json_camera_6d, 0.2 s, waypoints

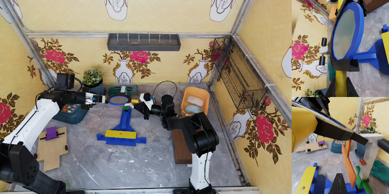R -62 51 886, -98 -14 16, 21 -77 60, 0. L -215 10 810, 72 5 69, -6 100 -1, 16. Camera 902, 1 -65 -76
{"right": {"position": [-0.062, 0.051, 0.886], "rotation": [-0.034, -0.621, -0.783, 0.209, -0.771, 0.602], "gripper": 0.000}, "left": {"position": [-0.215, 0.010, 0.810], "rotation": [0.694, 0.037, -0.719, -0.064, 0.998, -0.010], "gripper": 0.016}}

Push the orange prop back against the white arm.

{"right": {"position": [-0.074, 0.035, 0.911], "rotation": [-0.035, -0.648, -0.761, 0.234, -0.745, 0.624], "gripper": 0.000}, "left": {"position": [-0.215, 0.010, 0.810], "rotation": [0.694, 0.037, -0.719, -0.064, 0.998, -0.010], "gripper": 0.009}}
